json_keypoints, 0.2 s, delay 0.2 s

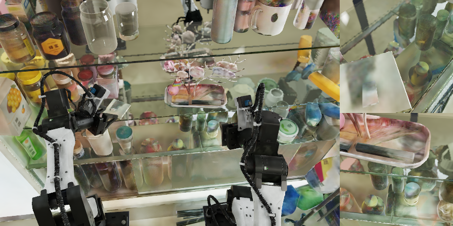R 183 -214 373, 88 13 -46, 15 -99 -1, 72. L 285 169 327, 61 -62 -50, -72 -70 -1, 52. Camera -311 6 1058, 62 -4 -78, -7 -100 -1
{"right": {"points": [77.8, -229.8, 428.2, 176.3, -168.3, 373.0, 189.9, -259.2, 372.6]}, "left": {"points": [212.1, 243.4, 387.4, 258.9, 144.1, 326.9, 310.9, 194.5, 327.7]}}

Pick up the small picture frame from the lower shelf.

{"right": {"points": [77.7, -229.8, 428.1, 176.1, -168.1, 372.9, 189.8, -259.3, 372.5]}, "left": {"points": [212.5, 258.0, 388.9, 262.2, 159.3, 328.9, 314.0, 213.6, 329.5]}}
